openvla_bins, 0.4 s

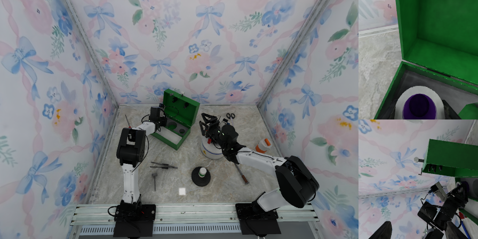R 127 -1 815, -53 -64 56, -7 69 72, 64. L -119 -6 1063, 17 -17 97, 97 19 -14, 50. Camera 902, 1 -61 -79

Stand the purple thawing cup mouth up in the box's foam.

128 128 128 128 128 128 179 126 133 116 120 127 128 179
